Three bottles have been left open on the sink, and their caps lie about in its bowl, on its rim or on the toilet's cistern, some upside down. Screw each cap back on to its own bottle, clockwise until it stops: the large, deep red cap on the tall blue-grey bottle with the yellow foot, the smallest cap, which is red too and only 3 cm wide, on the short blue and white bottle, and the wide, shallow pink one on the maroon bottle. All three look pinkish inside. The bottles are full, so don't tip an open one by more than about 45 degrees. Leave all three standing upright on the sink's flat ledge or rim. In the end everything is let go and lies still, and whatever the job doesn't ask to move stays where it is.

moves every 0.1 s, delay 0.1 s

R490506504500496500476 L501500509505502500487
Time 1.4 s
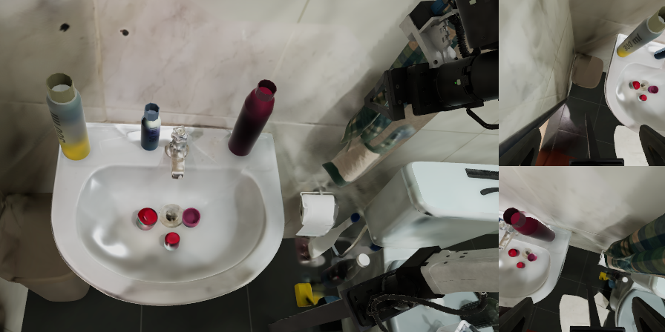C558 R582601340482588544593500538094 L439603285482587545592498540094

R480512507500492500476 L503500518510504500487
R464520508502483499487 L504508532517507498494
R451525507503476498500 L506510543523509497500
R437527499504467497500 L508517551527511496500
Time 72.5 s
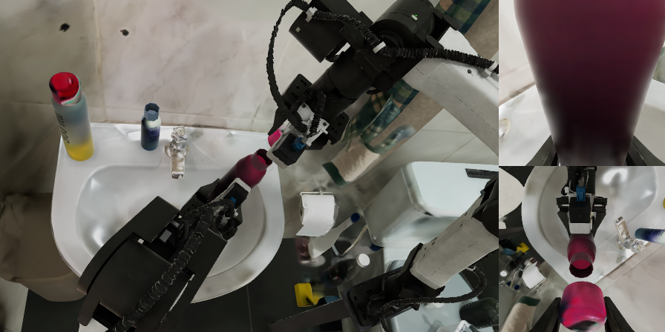C558 R544624327473596494416480550040 L533671325546522586585519450054

L500495501
hold
L500503499
L500503499
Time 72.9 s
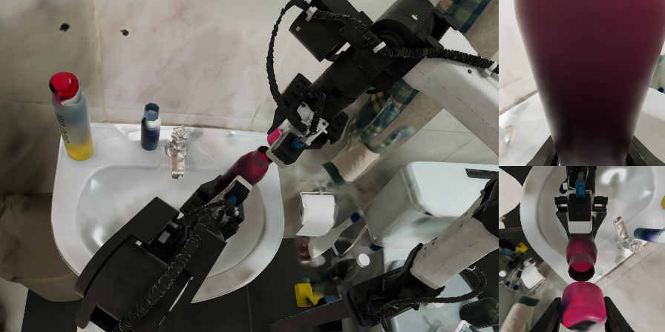C558 R543624327473596494416479550040 L533668326546518587585519451054

L500503499
L500503499
L500503499
L500503500
L500503499
L500503499
L500503500
L500503500
R502506496 L500503499
R502513492501500500490 L500503500
R500518492 L500503500
R496514494504500503490 L500502500
R492503497505500505490 L500502500
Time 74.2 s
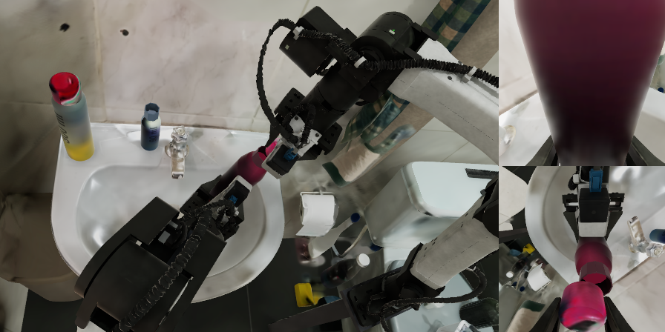C558 R545632326477597491415485551040 L533669325546519587585519451054

R491502498505500504490 L500497500
R492503499503500502490 L500495501
R495505498 L500495501
R498504498 L500494501
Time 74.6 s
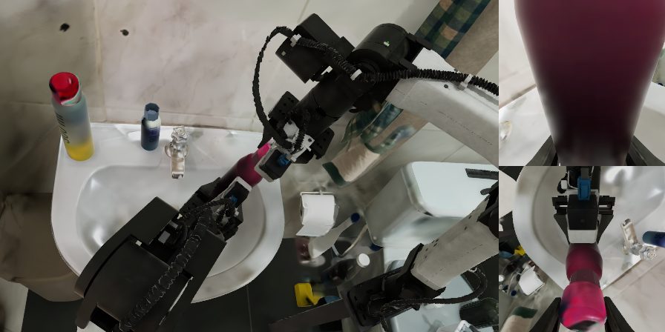C558 R542634326473596493416479550040 L533670325546522586584519450054

R498506498 L500494501
R498508499 L500496501
R497511501501500498490
R498511501
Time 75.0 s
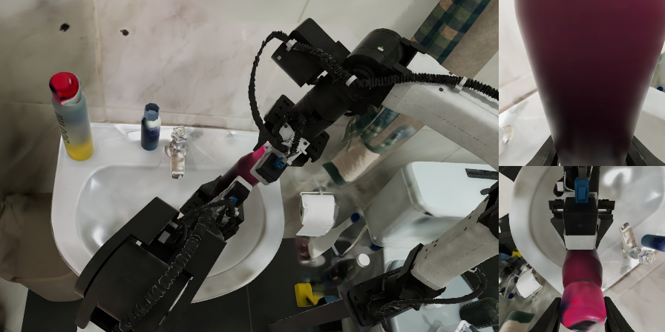C558 R541636325471596493416479550040 L533669325546519586584520450054

R499510501
R500510501
R499508501500503498490
R499507501500505498490
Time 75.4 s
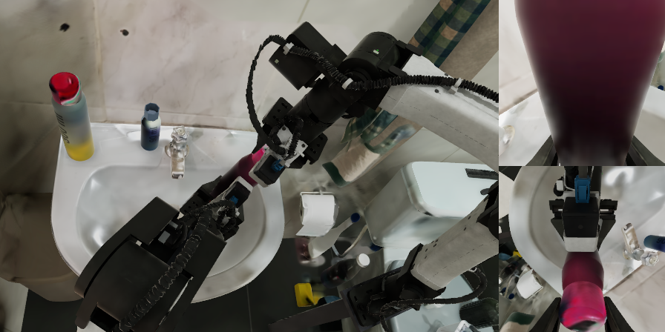C558 R541637325472596492416479550040 L533669325546519586584521450054

R499507501498513497490
R499507501495521497490
R499507501492533496490
R499507501489543495490
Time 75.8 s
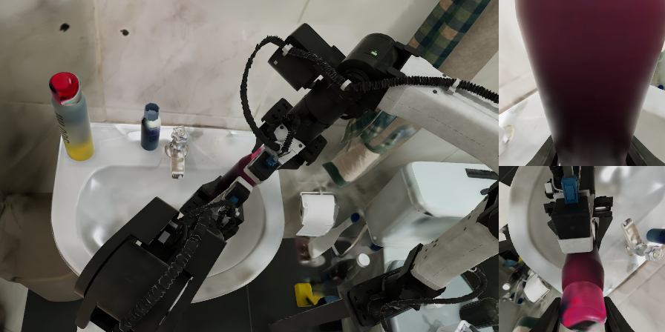C558 R540638325472596493423482561040 L533669325546520586584521450054

R499506500486553494490
R499506500484561494490
R499507500482566494490
R499508500482568493490
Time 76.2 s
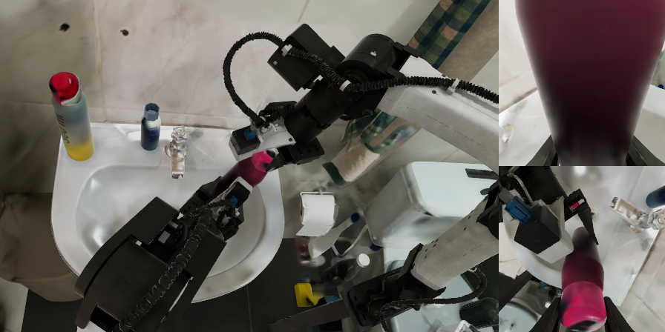C558 R540638325472596493461495592040 L533669325546520586584520450054

R499507500481569493490
R500506500481570493490 L500498500
R499507500481572493490 L499498501
R499509500480573493490 L499497501
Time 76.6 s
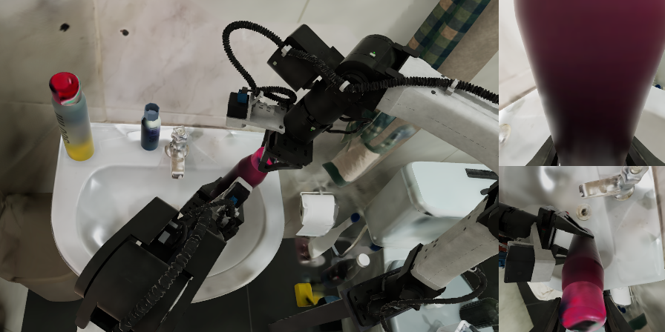C558 R540638326473596493523513596039 L533670325547521586584519449054

R500508500480574492490 L499497501
R500500500500500500490 L496496503504497503490
R500500500500500500490 L494495505505497504490
R499500499500497500490 L494494505505496505490
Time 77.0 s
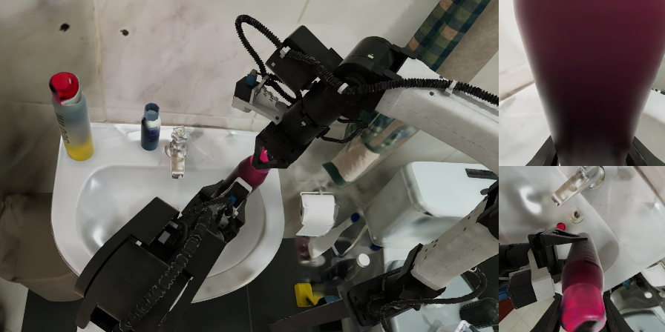C558 R539639326472596495555520581039 L534670324549522585584514448054

R501501497 L499495502504500503490
R502501497 L501496500503501502490
R502501497 L501496501503501502490
R502501497497507498490 L501496501503501502490
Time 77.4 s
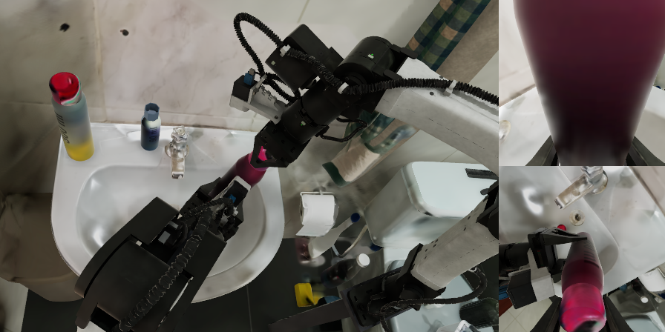C558 R539639327471596496553520582039 L533670325546521586585517450054

R502501497495512498490 L501496500503501501490
R502501497493518498490 L501496500503501501490
R502501497492523497490 L501496500503501501490
R500500500500500500490 L501496500
R500500500500500500490 L500496501
L500496501503500501490
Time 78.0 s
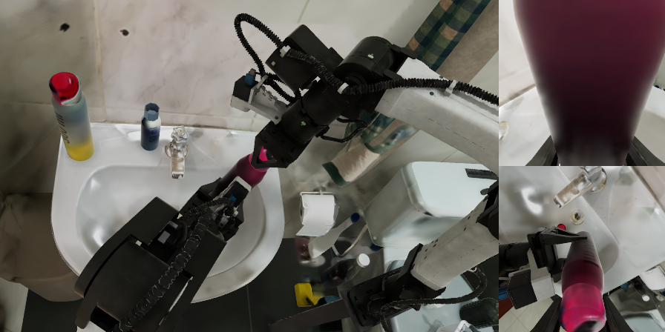C558 R539639327472596495554520582039 L533670325547521586585517450054

L501496500
L502496500
L502496500
L503496500
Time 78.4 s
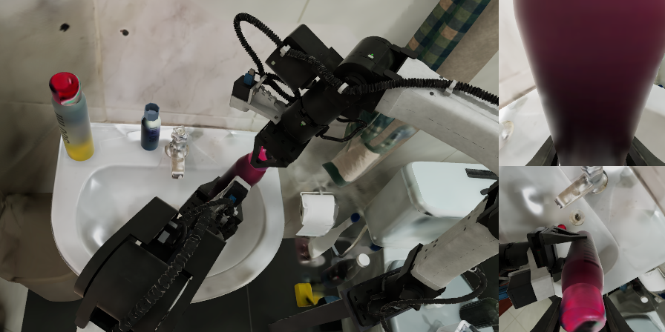C558 R539639327471596496553520582039 L532670325546521587585519451054

R501500500499502500532 L503496500
R501500500499502500532 L503496499
R500500500499502500528 L503497499
L502503498496500495490
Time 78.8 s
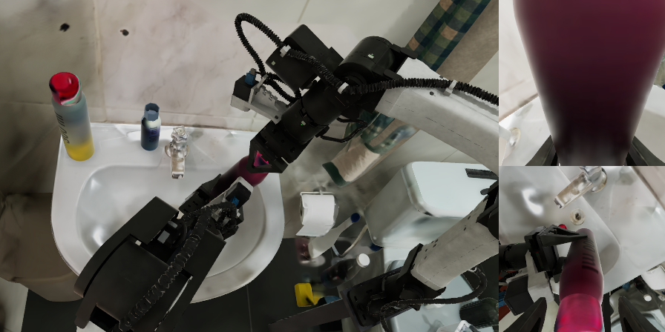C558 R539639326471596495556521580069 L533668326546517587584525451054

L502507498493500495490
R500500501502497500500 L502508498493500495490
R500500501502497500500 L502509498493500495490
R502497501 L501509498493500496490
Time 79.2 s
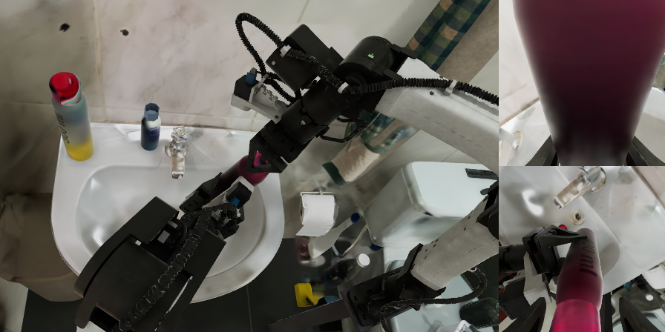C558 R539639326471596495557521580070 L533667326546516587584525452054

R504493501501498500500 L501509498494500498490
R507485499 L501509498495500499490
R509477497500498500500 L500509498496500501490
R514465496501495502500 L499509496495500502490
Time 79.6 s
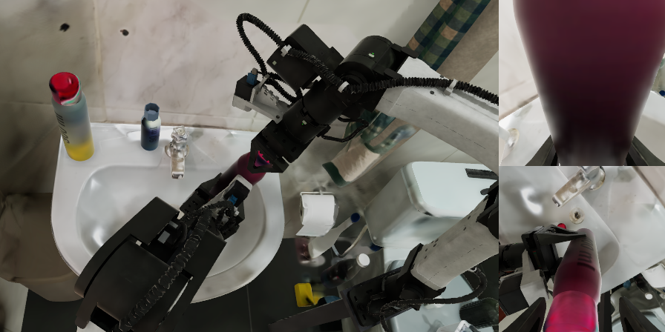C558 R540639326473596494557521580070 L533667326546516587585520451054

R518454497504492504500 L497508493495499503490
R524457495505489504500 L491499488494497503490
R528461491506487504500 L486489483494495502490
R522468491507489504500 L482467486497491498490
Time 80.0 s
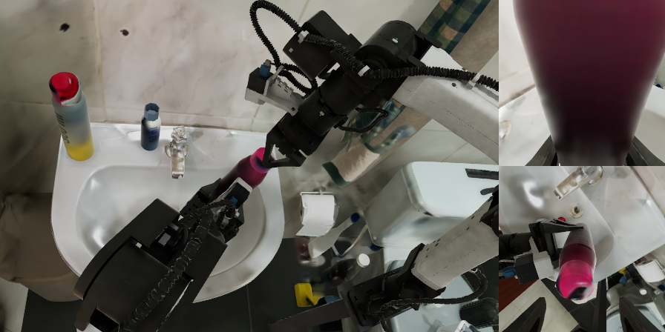C558 R545632326473596493553520582070 L533670323546523586585518450054

R514475493506491504500 L481449495501487494490
R508483495505494503500 L486456511502485493490
R505487497504496502500 L489472522500483493490
R504488498503497502500 L498486541501484493490
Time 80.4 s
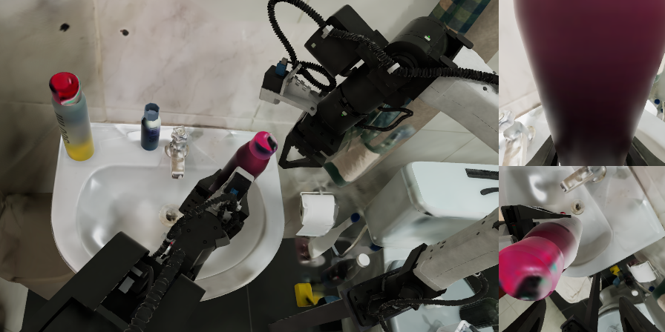C558 R549627325472596495547519586070 L531654323541516590590512457054

R504488498503497502500 L505484555505485491490
R504488498503498502500 L509491564507486491490
R503488498503498503500 L507500564507486492490
R502490499503499502500 L503510556506488494490
